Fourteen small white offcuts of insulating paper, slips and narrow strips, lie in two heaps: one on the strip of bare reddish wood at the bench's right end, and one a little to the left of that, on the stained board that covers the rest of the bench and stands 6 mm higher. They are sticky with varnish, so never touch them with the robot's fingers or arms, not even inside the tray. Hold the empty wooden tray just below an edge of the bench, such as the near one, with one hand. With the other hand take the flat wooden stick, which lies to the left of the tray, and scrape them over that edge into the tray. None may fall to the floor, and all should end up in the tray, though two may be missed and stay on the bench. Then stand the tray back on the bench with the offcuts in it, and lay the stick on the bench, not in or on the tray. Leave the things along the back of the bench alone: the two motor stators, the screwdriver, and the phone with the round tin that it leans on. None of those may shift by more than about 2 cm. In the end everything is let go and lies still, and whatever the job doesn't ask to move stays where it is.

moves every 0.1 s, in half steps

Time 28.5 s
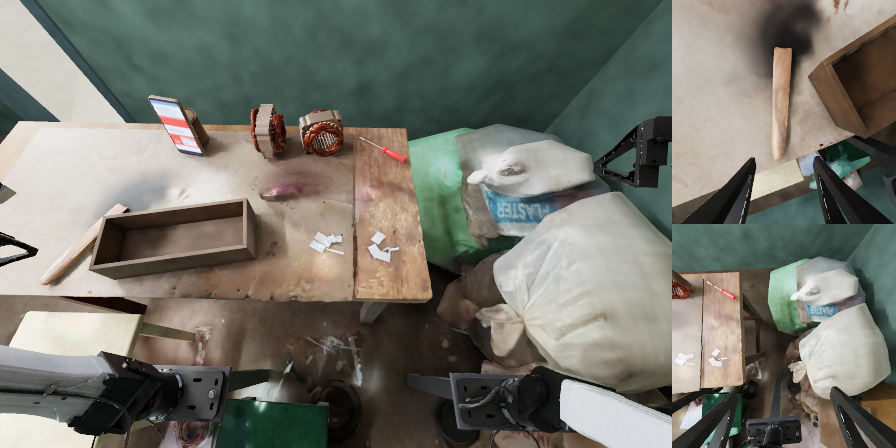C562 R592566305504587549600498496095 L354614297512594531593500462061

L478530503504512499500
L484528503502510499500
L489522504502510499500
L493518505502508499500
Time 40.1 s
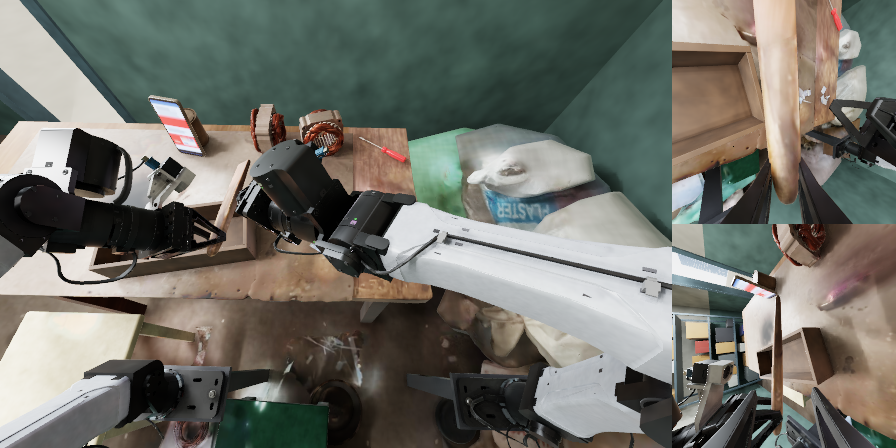C562 R463597310432556547560580492056 L449603297555580523583444496026

R486492503 L504484511510500499490
R487492505 L504484511510500499490
R488490502 L503486509510500499490
R488490502 L503486509510500499490
R488490502 L503486509510500499490
R488490502 L503486509510500499490
R488490502 L503486509510500499490
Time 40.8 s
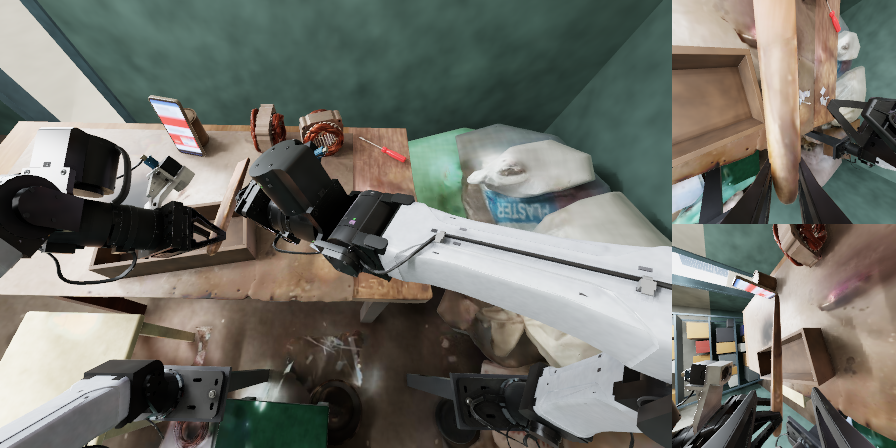C562 R462597310432556547560580492056 L449603297555580525583444496026

R490492501 L503488509508500499490
R490492501 L504492505
R492494501 L503496503
R492494503 L501496502
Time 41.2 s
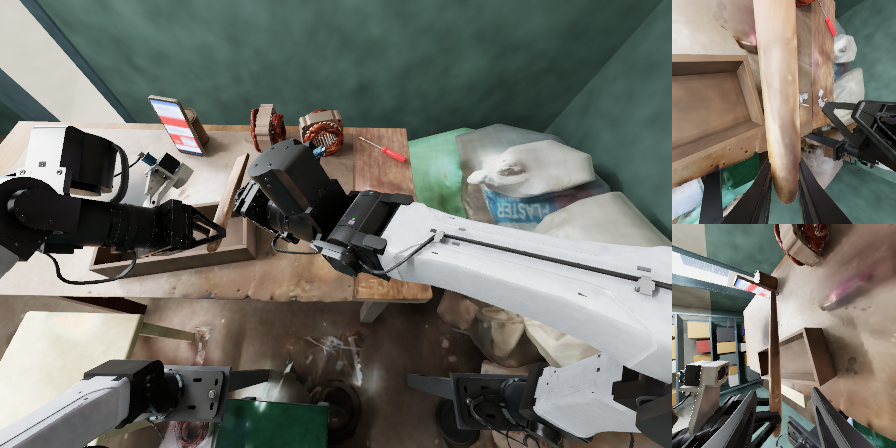C562 R462597310431555547559580492056 L449602298555579527583444494026

R492494503 L501498502
R492494503
R478504510 L501496502
R464512519
R448524527
R443530530
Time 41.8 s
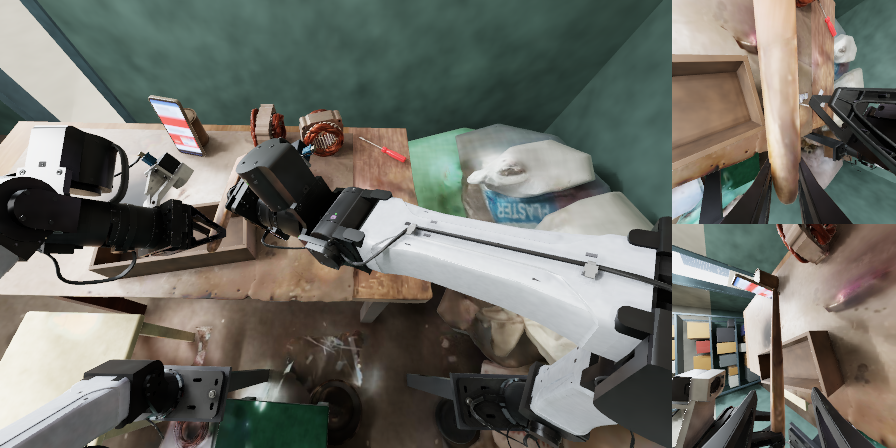C562 R457600313431555547559580492056 L449602298555579527583444494026

R450524526
R459514523
R475502513501500502460
R484494508501500504460
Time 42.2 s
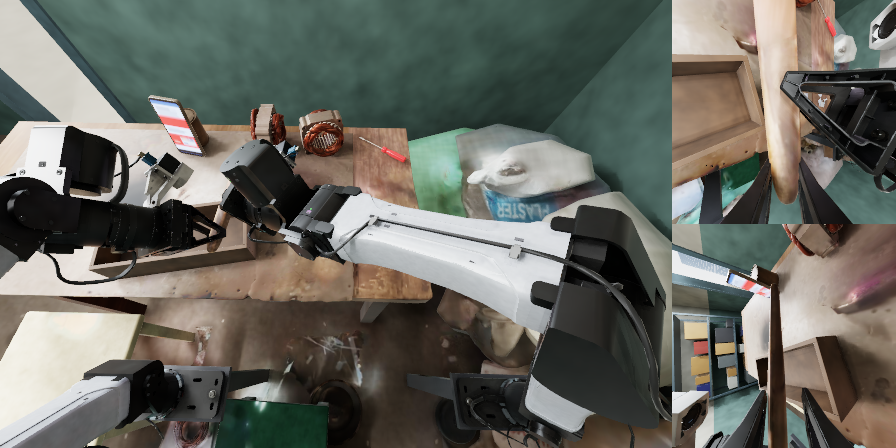C562 R451603316431555547559580493027 L450602298555579527583444494026

R492494503501500502464
R498506501499502498483
R498506501499502498484
R498506501499502498485
R498506501499502498484
R498506501
R498504501
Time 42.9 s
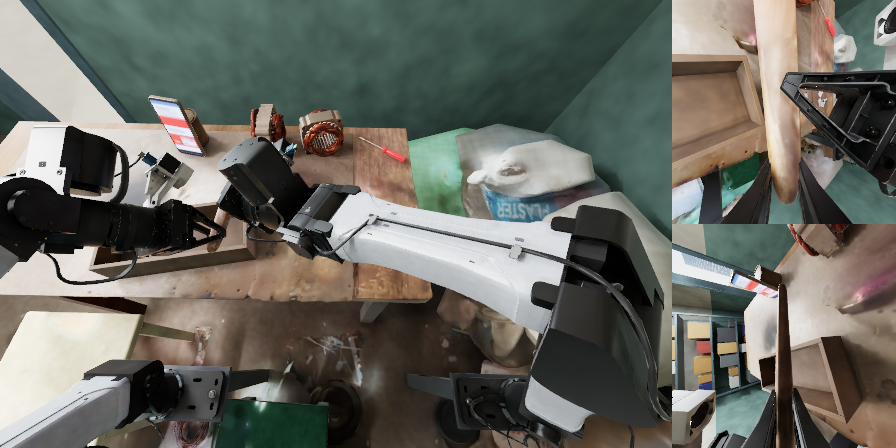C562 R450602317431554547559581493017 L450602298555579527583444494026

R500504500
R500506500
R500506500 L501498502502502499530
R500506500 L501498502500502500530
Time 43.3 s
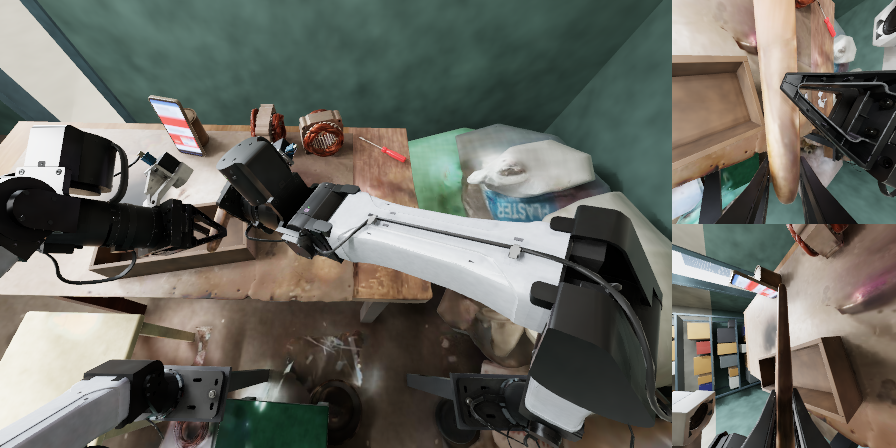C562 R450603317431555548559580492017 L450601298556579527582444494042

R500506500 L501500502500502500524
L499504498
R500488500 L499510496
R498488501 L499510496
R498488501 L499510496
R498488501 L499510496
R513484500 L494504496
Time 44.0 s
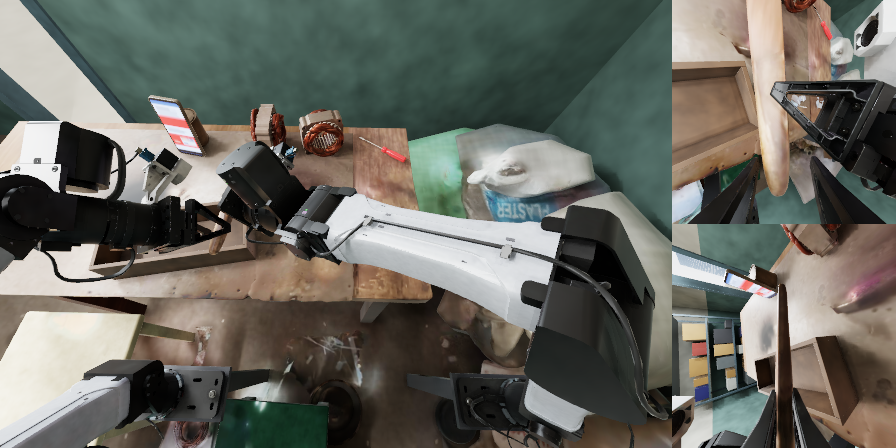C562 R450605317432556548560579492017 L450600299556578528582444493054

R528478501 L488498496
R556476502506490498490 L480486496
R581466502511480496490 L471480495
R596454507518468492490 L465480491498510505500
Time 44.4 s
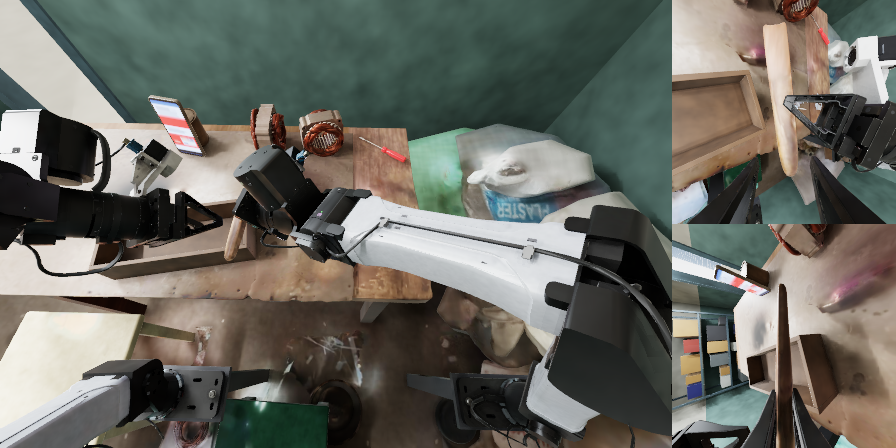C562 R458607316433559545564577494017 L447596300555578530583444491054

R598448513524460490490 L463484485498520507500
R594460508527452486490 L462490481500534513496
R592480496527446480490 L461494478503542516500
R592496489526442476490 L461500473504550518500
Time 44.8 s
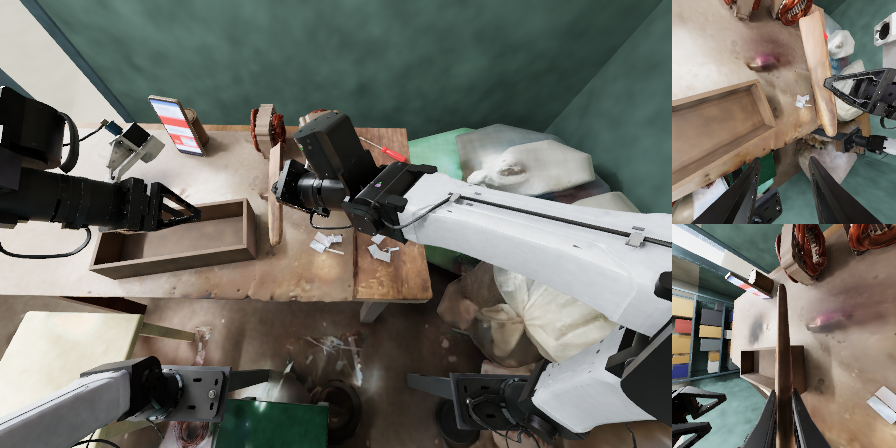C562 R473602321431560540569571513017 L440592302554580527584451478051

R591502488526440476490 L458504470506552517500
R593502487526440476490 L457512468505554520500
R595502486524440479490 L455516467505554521500
R592504485524440479490 L455522467505554521500
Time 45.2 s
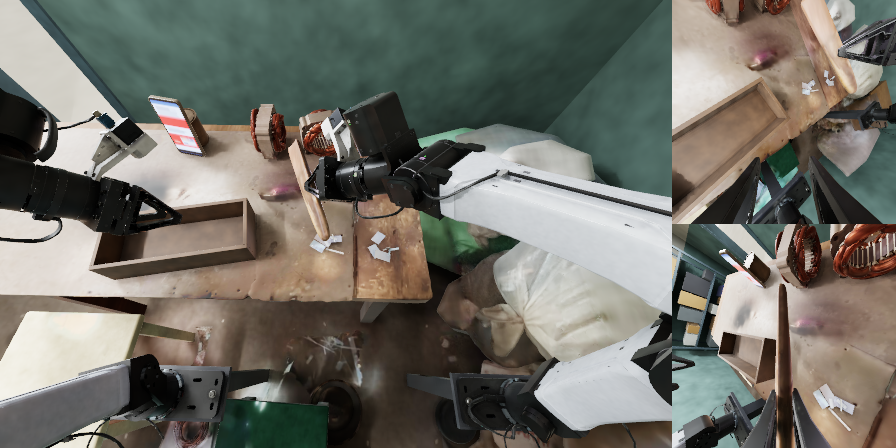C562 R487604324431565531572559537017 L433592301552583521580461454051

R592506483524440479490 L453524468505554521500
R592510483524438479490 L453528470505554521500
R592506483523438480490 L453530468505554521500
R588502486523438481490 L455530469505554521500
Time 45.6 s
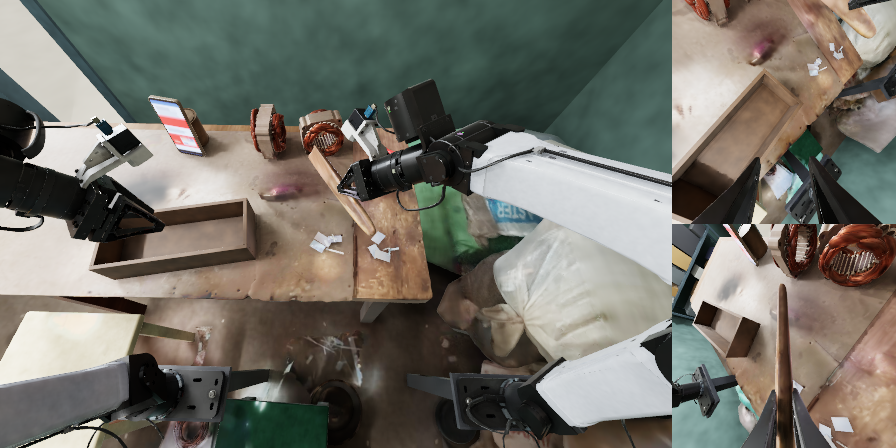C562 R503608326434572522568544558017 L426595301548586516570474433051

R585500490524438483490 L455532469505554521500
R583512488523438481490 L455534469505554521500
R584528486519438481490 L455536469505554521500
R583538484516440480490 L455536469503552522500
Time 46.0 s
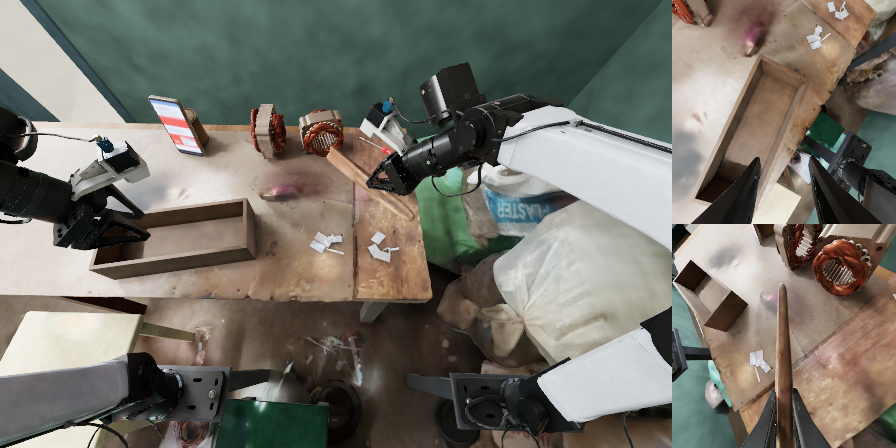C562 R517609329439577517555527579017 L419598299541590513553488416051

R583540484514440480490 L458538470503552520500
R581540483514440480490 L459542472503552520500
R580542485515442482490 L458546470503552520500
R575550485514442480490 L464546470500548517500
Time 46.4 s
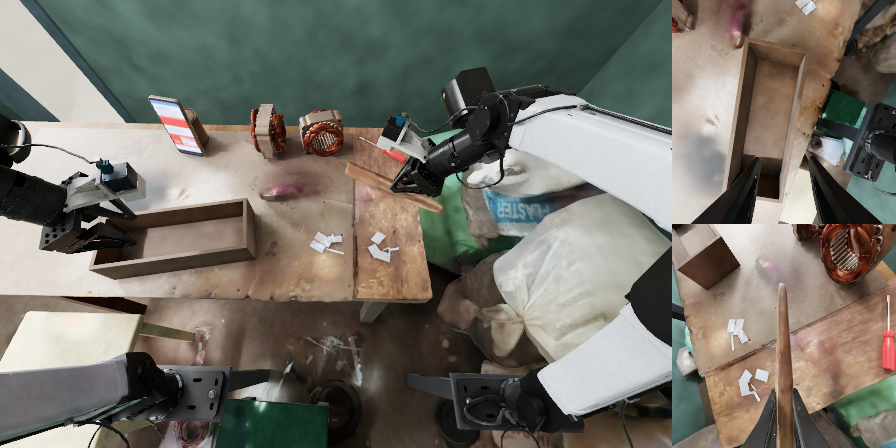C562 R530615331445583510536513592017 L413601299533593512532501405051

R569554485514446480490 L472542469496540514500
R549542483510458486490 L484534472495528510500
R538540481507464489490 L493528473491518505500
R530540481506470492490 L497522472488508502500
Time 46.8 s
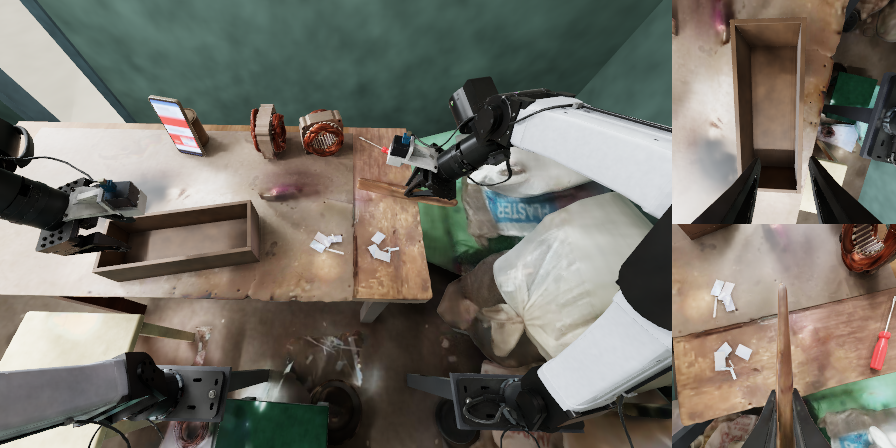C562 R537621332452587509518501598017 L410604298529595512517507402051

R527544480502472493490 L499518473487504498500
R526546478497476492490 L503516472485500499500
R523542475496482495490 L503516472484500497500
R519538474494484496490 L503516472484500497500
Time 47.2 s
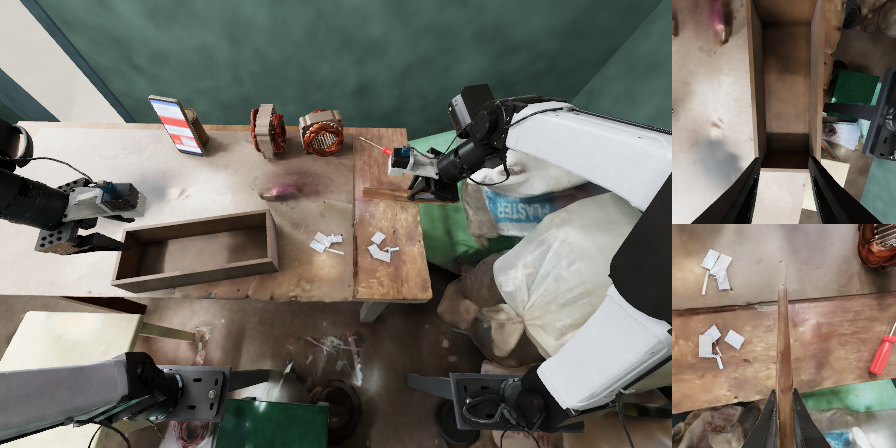C562 R540626333455589508507495600017 L409604298529595512516507402051

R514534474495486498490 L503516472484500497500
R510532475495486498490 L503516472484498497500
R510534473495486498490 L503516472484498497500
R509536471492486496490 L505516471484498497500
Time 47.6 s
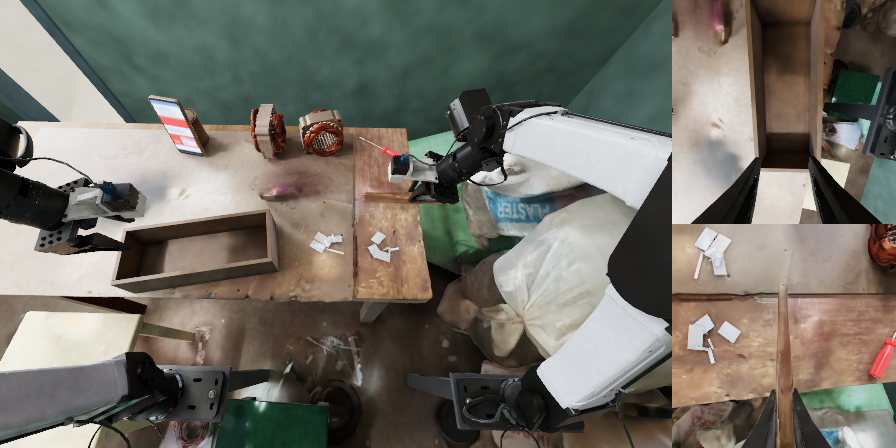C562 R541628333458590509501491600017 L409604298529595512515508401051

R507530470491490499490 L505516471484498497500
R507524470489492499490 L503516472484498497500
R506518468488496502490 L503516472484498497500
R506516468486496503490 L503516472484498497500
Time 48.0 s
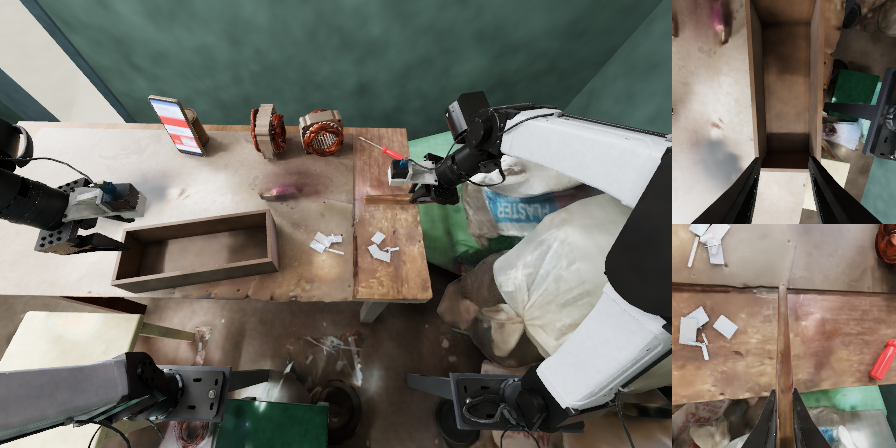C562 R542630334459591509498489599017 L409604298529595512515508401051

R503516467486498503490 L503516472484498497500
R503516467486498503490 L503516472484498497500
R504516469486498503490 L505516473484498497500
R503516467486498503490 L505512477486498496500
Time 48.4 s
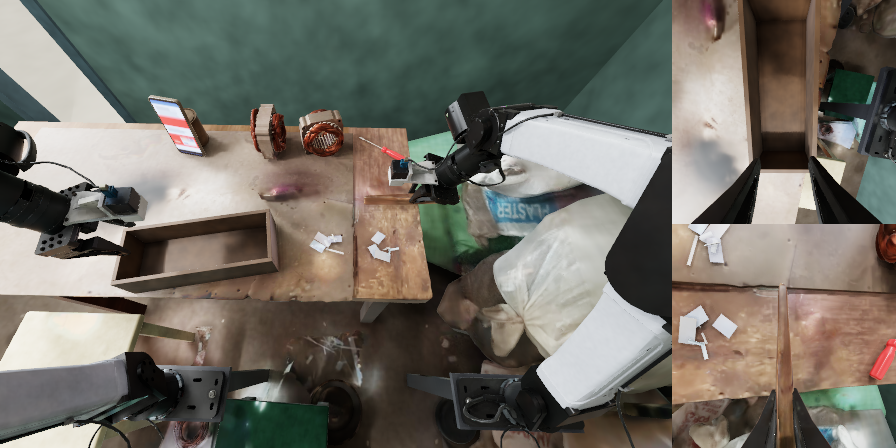C562 R542630334460591509498489599017 L409606297529595508516504401051

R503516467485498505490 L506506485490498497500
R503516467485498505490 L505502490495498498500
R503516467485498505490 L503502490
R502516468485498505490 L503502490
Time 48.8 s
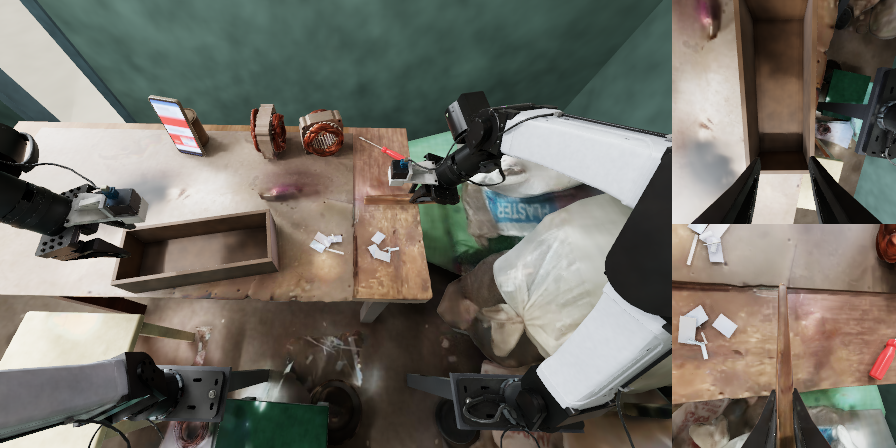C562 R542630334460591509498489599016 L409606296529595507516503401051

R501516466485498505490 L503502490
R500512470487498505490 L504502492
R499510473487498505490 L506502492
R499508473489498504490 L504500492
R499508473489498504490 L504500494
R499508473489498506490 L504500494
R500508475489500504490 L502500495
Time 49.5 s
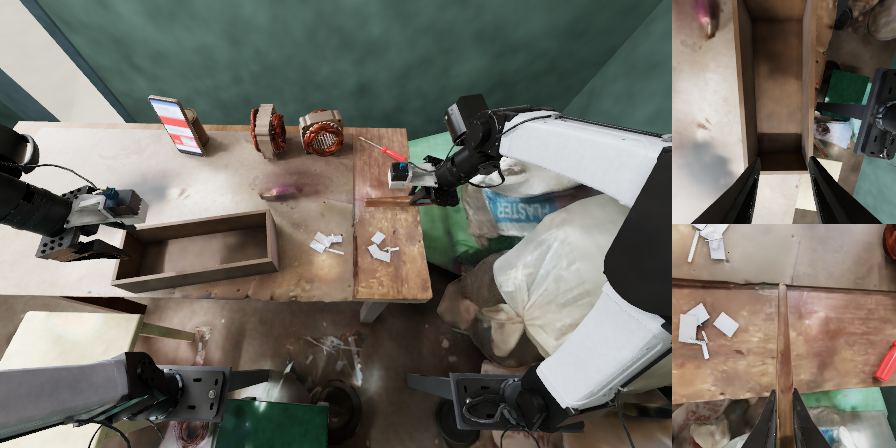C562 R542631333460591508497490599016 L409606296529595507516502401051

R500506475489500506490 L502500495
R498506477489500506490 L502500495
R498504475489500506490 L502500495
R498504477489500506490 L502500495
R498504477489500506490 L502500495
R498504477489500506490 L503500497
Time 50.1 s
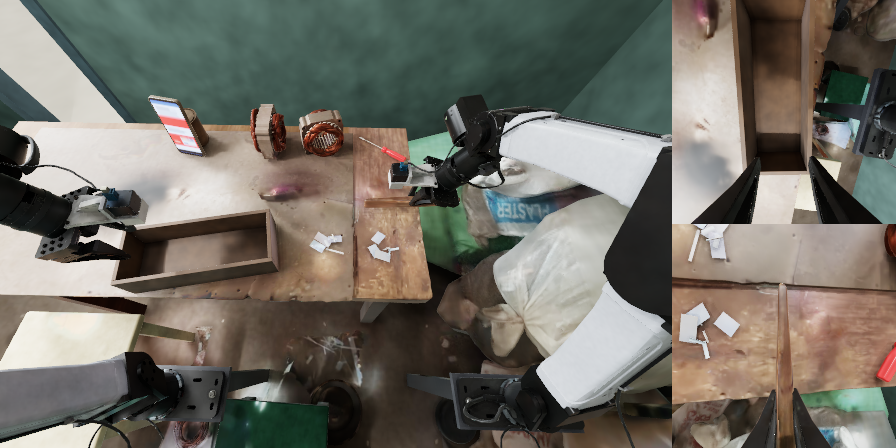C562 R542631333460591508497490599016 L410606295530595506516501401051

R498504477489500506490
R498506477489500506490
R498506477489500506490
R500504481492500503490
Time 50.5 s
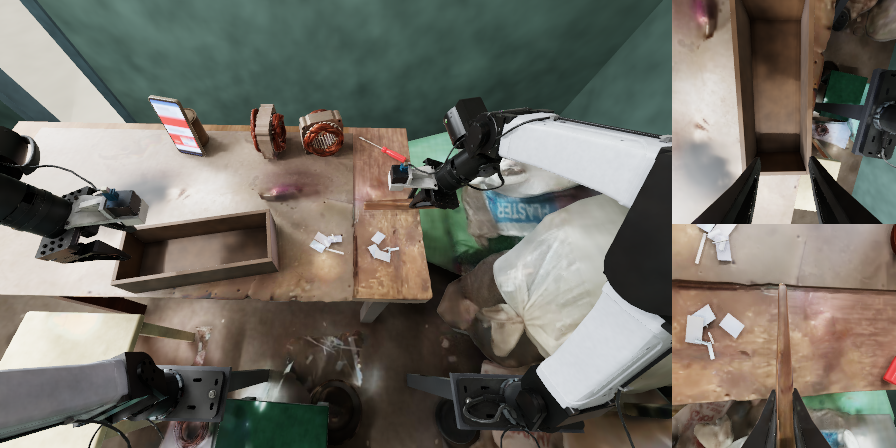C562 R542632332459591506497492600016 L410606295530595506516501401051

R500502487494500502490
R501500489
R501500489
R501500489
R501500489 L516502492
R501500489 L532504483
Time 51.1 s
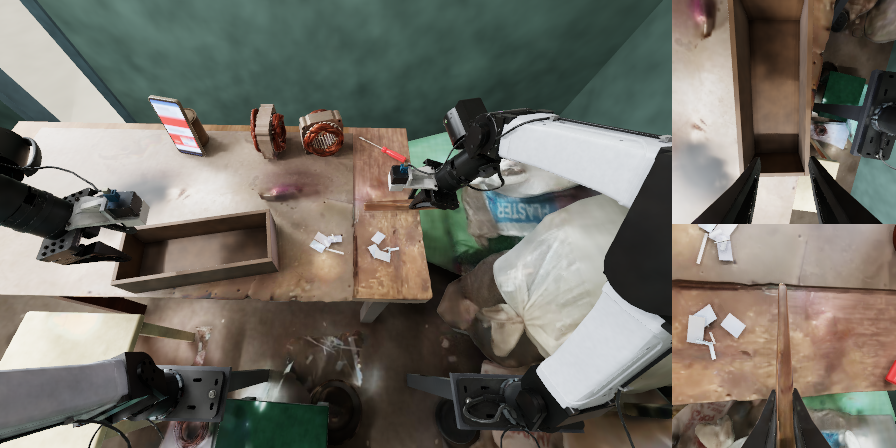C562 R542632331459591506497493600016 L411607294530595504517499401051

R501500489 L548518473
R501500489 L559528473
R501500489 L547528484507498502500
R501500489 L534542495507494502500
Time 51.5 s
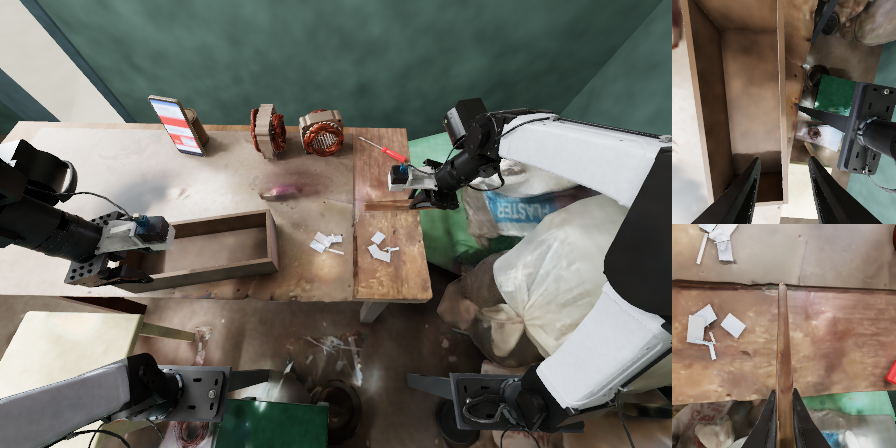C562 R542632331459591505497493600016 L420612286531595501515496401051

R501500491 L525558506510494503500
R499500492 L520556510510494503500
R500498494 L512554517513496502500
R501498496 L503552527516496503500
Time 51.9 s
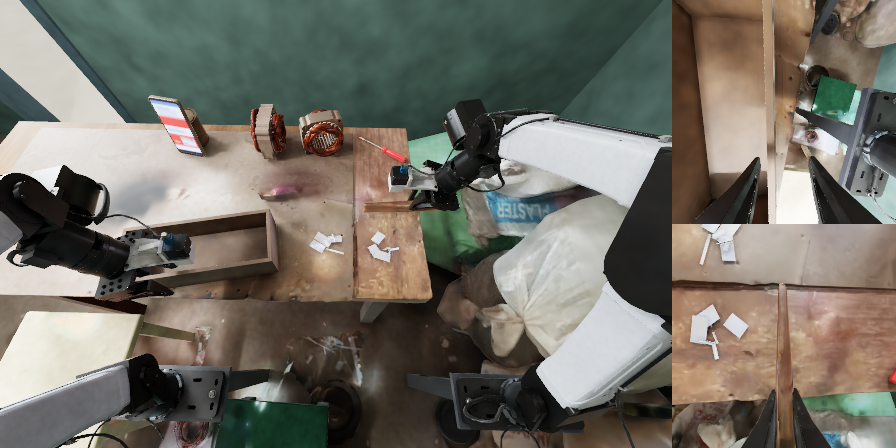C562 R542632330459591504497494600016 L424622283530595500518494402051

R501498496 L501550527515498501500
L502542529513498502500
L498522530513500502460
L499512528511500501460
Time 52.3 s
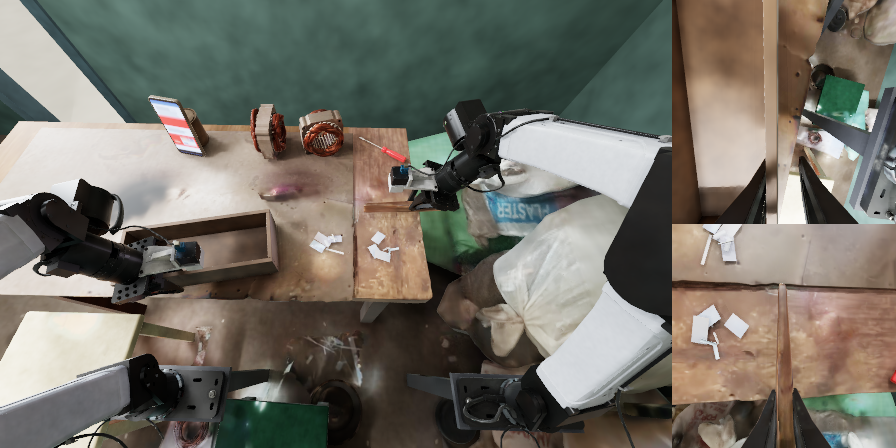C562 R542632330459591504497494600016 L424628285529596504519498402022

L499504522509500501469
L503502508504500499488
L504502505501500497492
L504502505501500497492
L504502505501500497492
L504502505
L503502503
L504502505
L504502505
L506478504
L506454504
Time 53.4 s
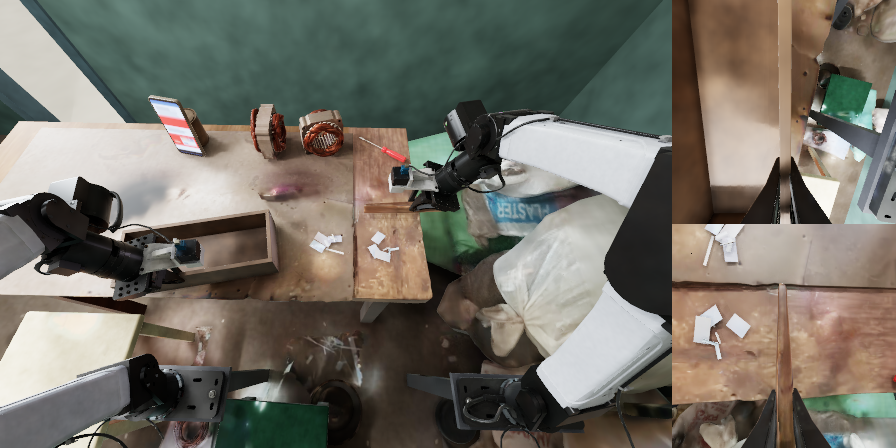C562 R542632330458591503497495600016 L423628286529596506519500402008

L517410500
L529366498
L558346503510504499492
L585338509519506493492
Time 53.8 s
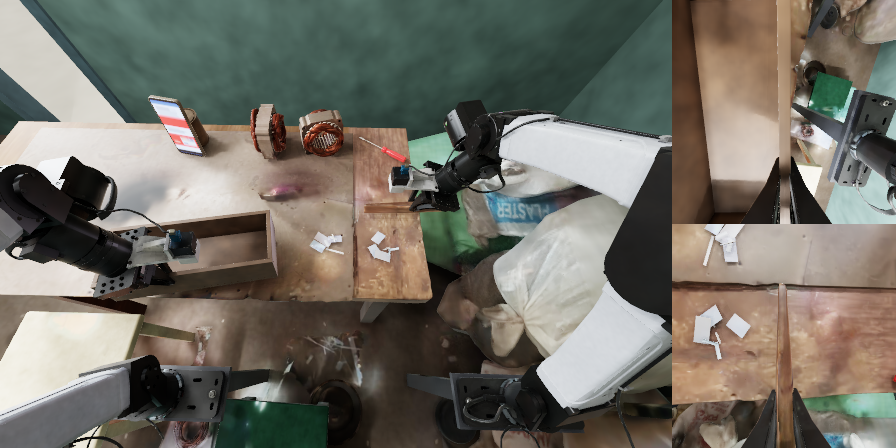C562 R542632330458591503497495600016 L427615282524597497518493402008

L574380512522504490492
L578412505519500487492
L582436504514498487492
L596438507519500487492
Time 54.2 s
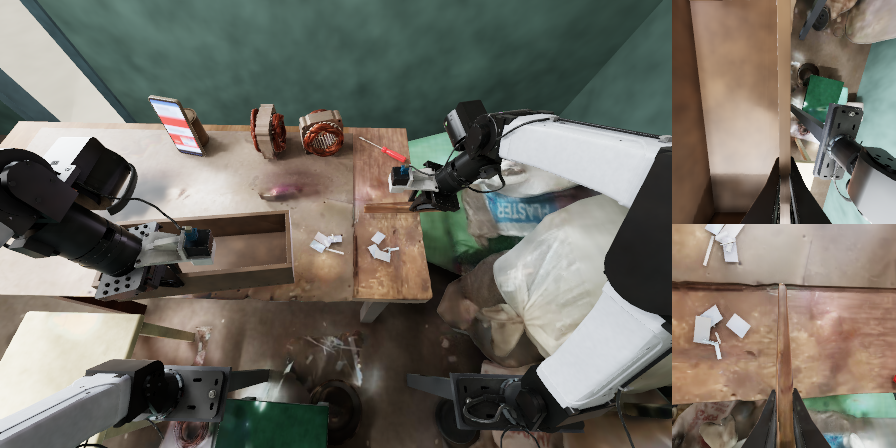C562 R542632330458591503497495600016 L438607278522597492514489402008

L581438521525500485492
L582442529530496483492
L590446533531494481492
L606452531531498481492
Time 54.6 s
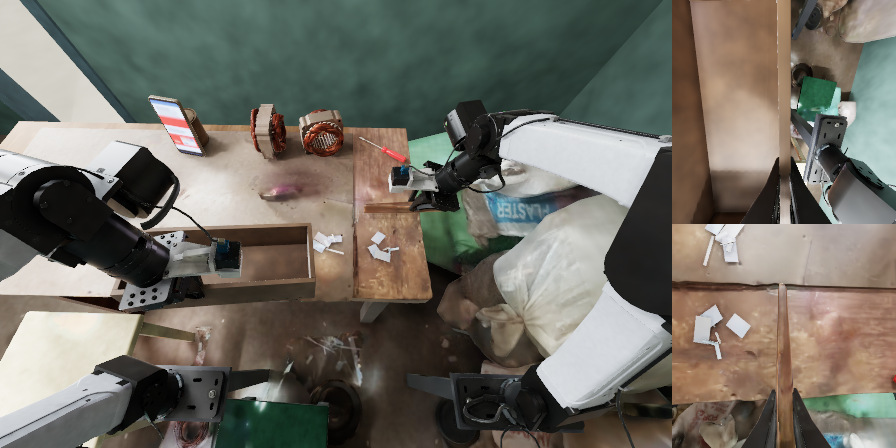C562 R542632330458591503497495600016 L447606273520598490511487401008

L595452535533500478492
L595456537532498476492
L601460535532496476492
L617464532532498476492
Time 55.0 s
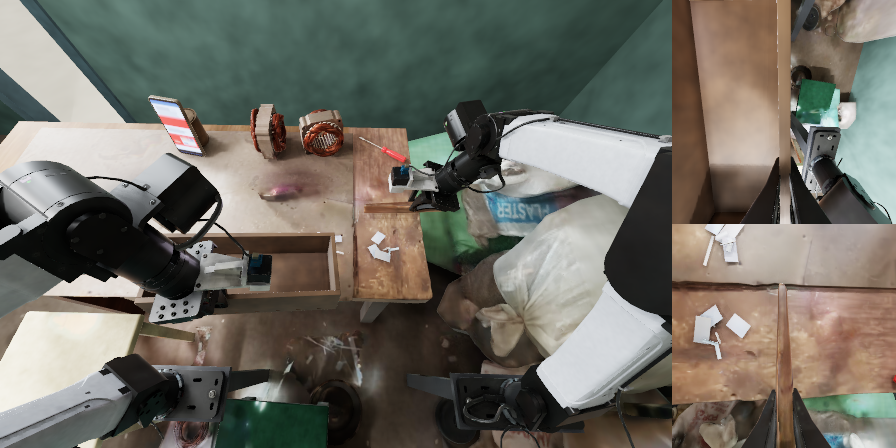C562 R542632330458591503497495600016 L457607270518598490509489401008

L603464536529500475492
L605466534527498474492
L610466532529496473492
L622466523531498472492
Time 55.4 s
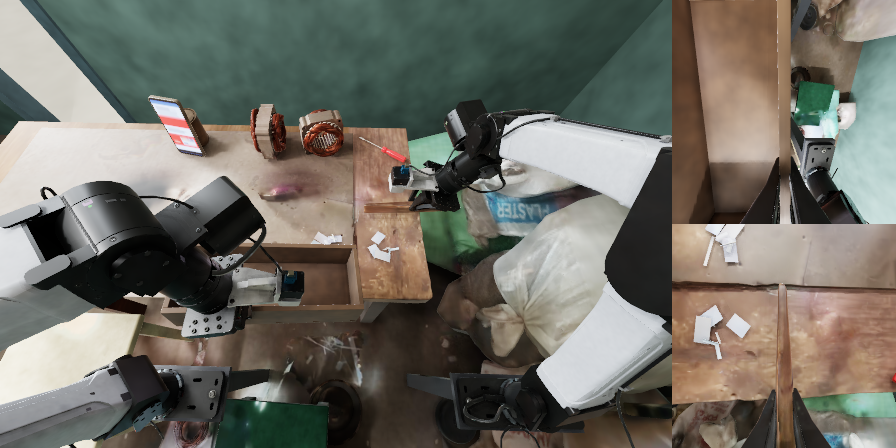C562 R542632330458591504497495600016 L467609266515598490507489401008

L613460527529500469492
L614460524529498467492
L618458518529496467492
L628460509529498467492
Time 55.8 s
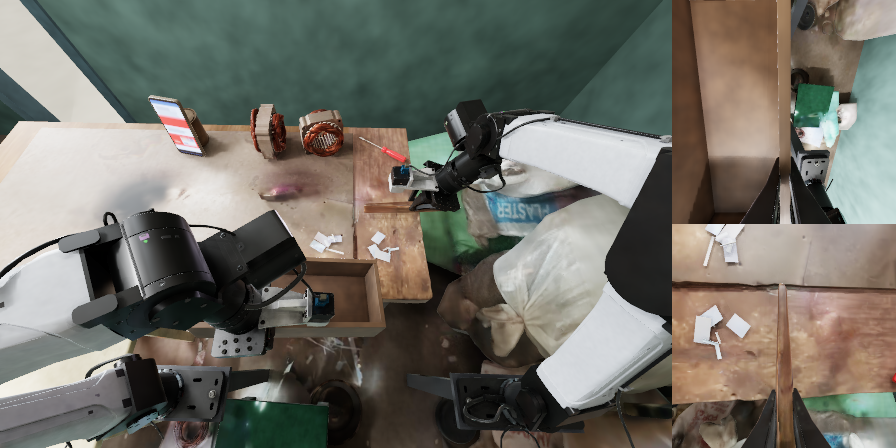C562 R542632330458591504497495600016 L475612260513599491504490401008

L619454514526500464492
L619452508525498462492
L621450501524498460492
L626452486526500459492
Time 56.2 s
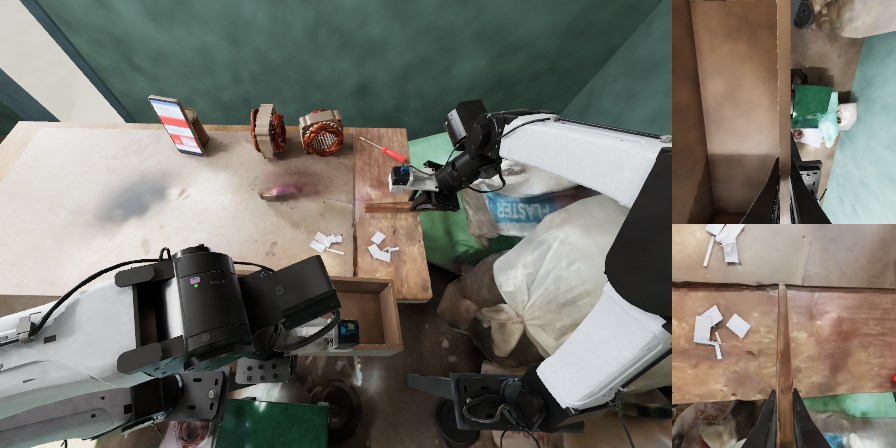C562 R542632330458591504497495600016 L482615253510599492502491400008

L618448493524500458492
L617462496521498457492
L616478498521496457492
L618496493522496459492
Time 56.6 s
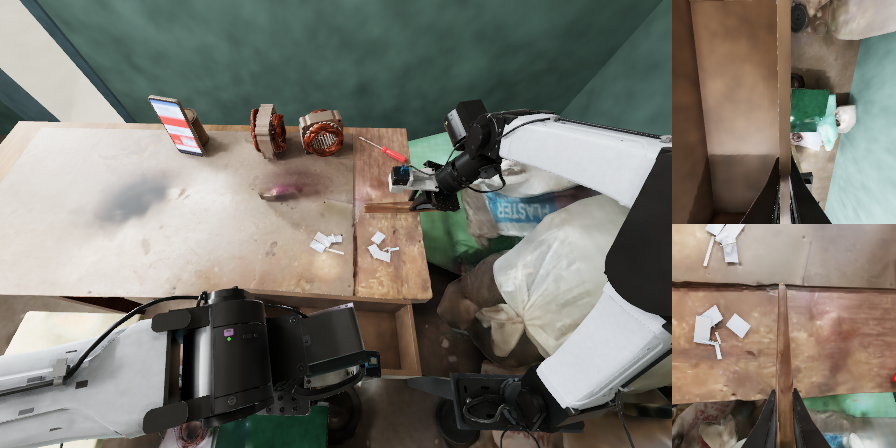C562 R542632330458591504497495600016 L488618246512599493499493400008

L605492498520498459492
L596504503516498461492
L593514512516496461492
L596530513518496460492
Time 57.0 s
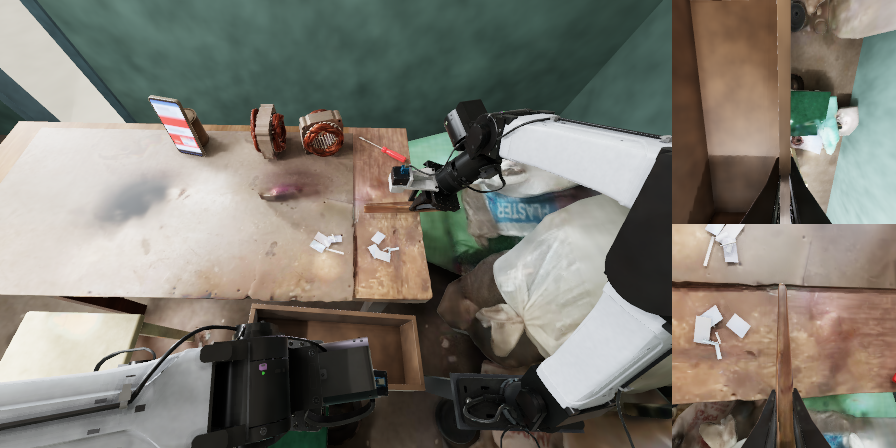C562 R542632330458591504497495600016 L491627242511599493499493400008

L594514516518496460492
L595514518517498458492
L600516525518498456492
L600532527518498454492
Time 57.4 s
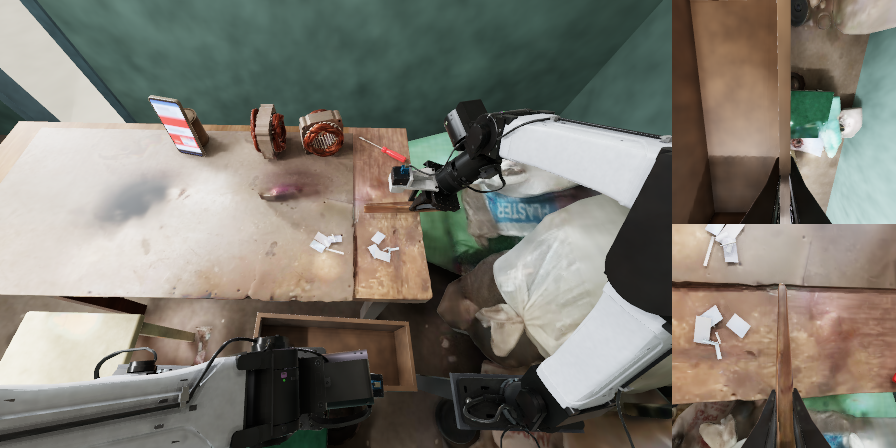C562 R542632330458591504497495600016 L491638240510599493500493400008

L596518526517500456492
L596520532517500458492
L602522539517500456492
L606534544518500456492
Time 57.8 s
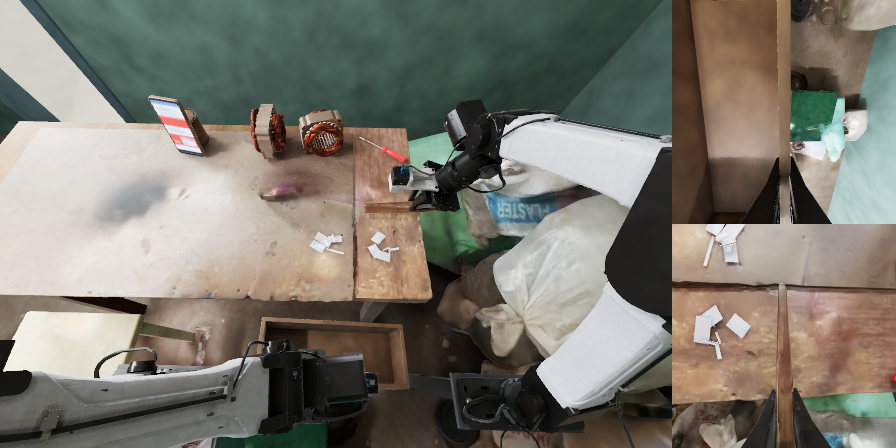C562 R542632330458591504497495600016 L490650240510599493500493400008

L604518542517502456492
L605508559517502458492
L610496572517502456492
L614496579518504456492
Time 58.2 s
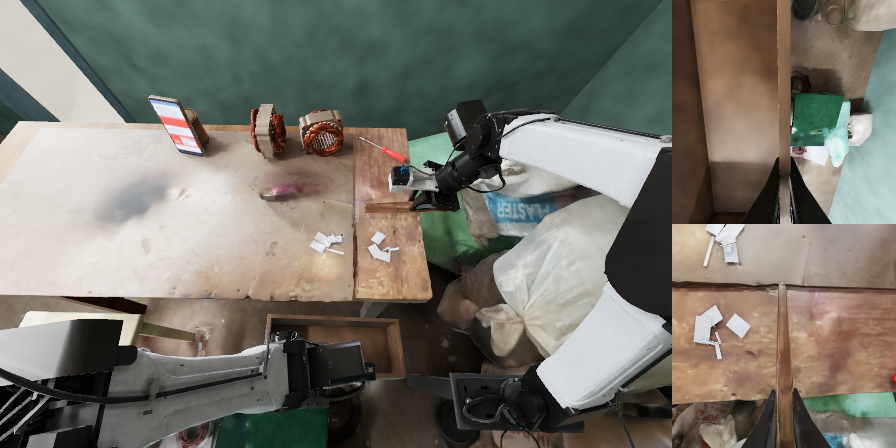C562 R542632330458591504497495600016 L491659245511599493503493400008

L611492576519506457492
L608484566520508459492
L610470561518508460492
L612458561517508458492
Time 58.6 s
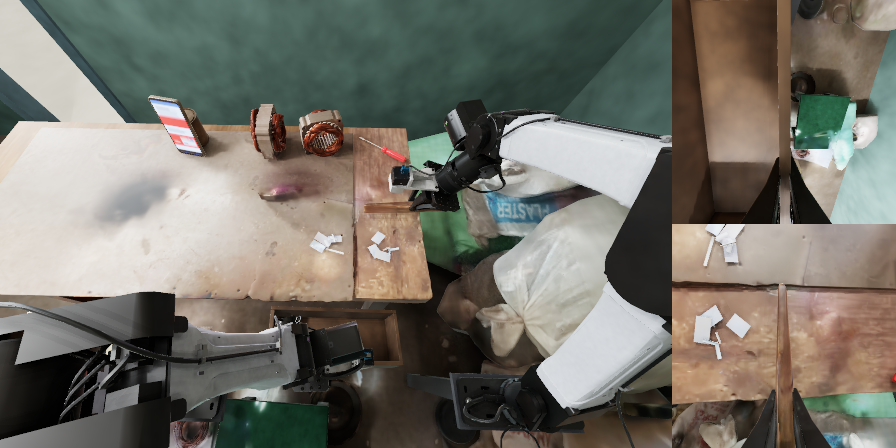C562 R542632330458591504497495600016 L492664249511599493503493400008

L614452560519508457492
L612450561520506459492
L609452558519506462492
L604454557519506464492
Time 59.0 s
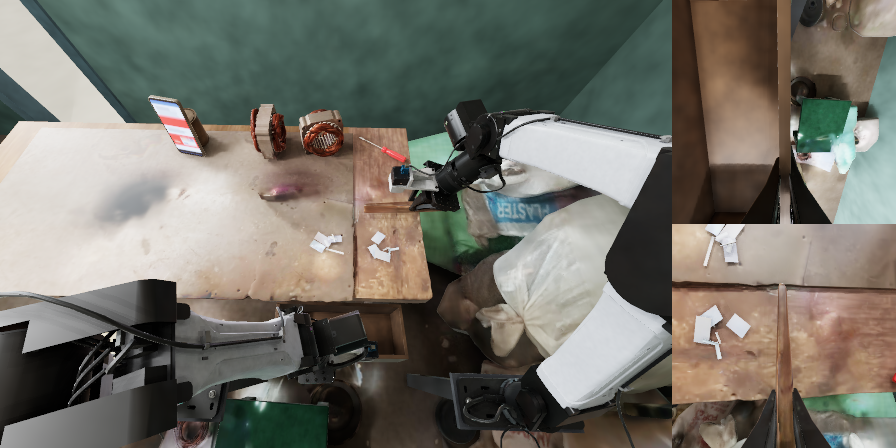C562 R542632330458591504497495600016 L495663253514599493502493400008

L598456557517506464492
L592456553518506466492
L588458548518506466492
L589458543518506466492
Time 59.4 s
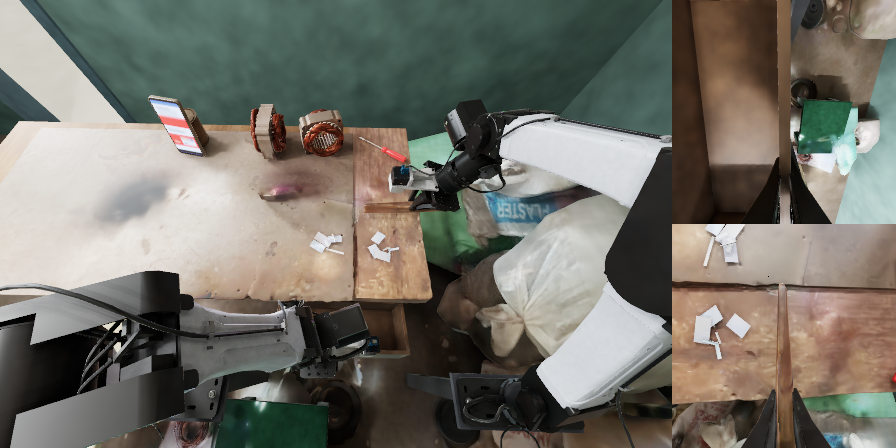C562 R542632330458591504497495600016 L495663254514599493502493400008

L590456541518506466492
L590456541518506466492
L591456543520504466492
L591456543520504466492
L591456543520504466492
L592456540518504466492
R500506500 L592456540518504466492
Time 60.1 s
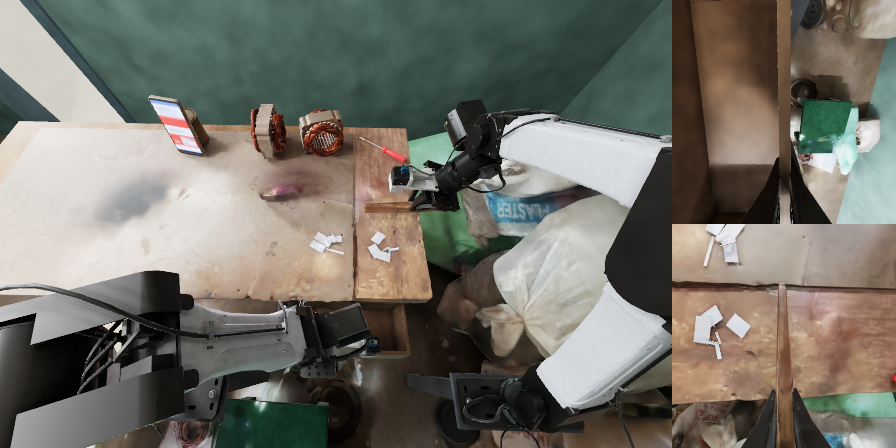C562 R542632330458591504497495600016 L496662255515599493501493400008

R500512500 L588458540518504466492
R500514500 L578462536517504469492
R499516503501500502490 L573464534517504471492
R498518505 L571464535515502471492
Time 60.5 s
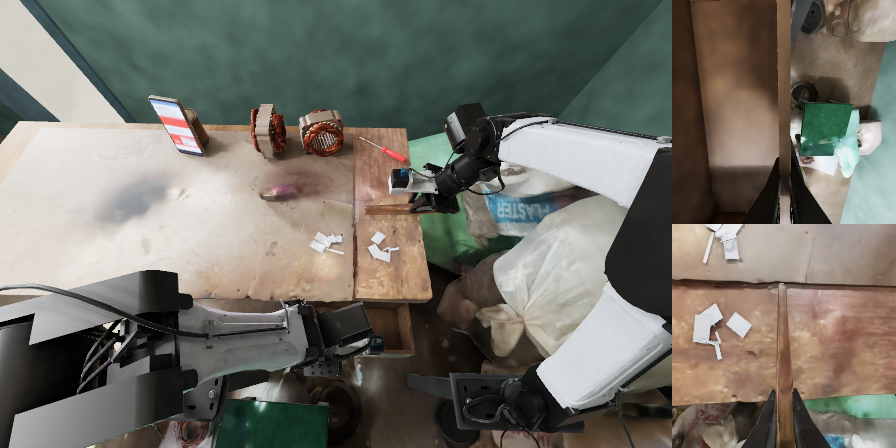C562 R542633329458591503497495600016 L497662255516598494501493400008

R498518505 L573464534515502471492
R498522505 L573464534515502471492
R497526503 L571464535515502471492
R499526503499500503490 L571464535515502471492
